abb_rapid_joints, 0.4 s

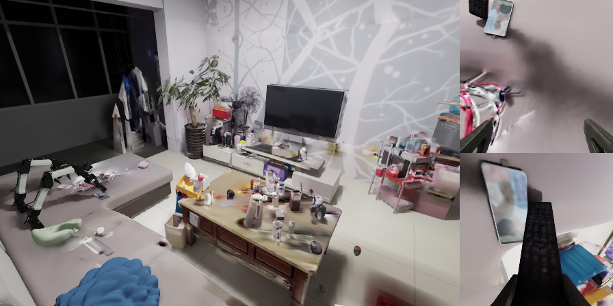R joints 2 126 121 -57 7 -92, 538 -198 169, 47 -10 -88, 88 7 47, 45. L joints 8 112 91 -70 47 91, 380 129 150, 9 -72 -69, -99 -13 1, 93. Camera -233 -2478 1366, 73 55 -40, 60 -80 0
T_ROB_R: MoveAbsJ [2.4,125.9,121.3,-57.3,7.0,-91.6], vmax, fine, tool0;
T_ROB_R: g_MoveTo 44.8;
T_ROB_L: MoveAbsJ [7.7,112.3,90.9,-69.6,46.6,90.5], vmax, fine, tool0;
T_ROB_L: g_MoveTo 92.6;

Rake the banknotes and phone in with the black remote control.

T_ROB_R: MoveAbsJ [2.8,114.3,99.4,-56.2,8.5,-91.1], vmax, fine, tool0;
T_ROB_R: g_MoveTo 0.0;
T_ROB_L: g_MoveTo 93.7;
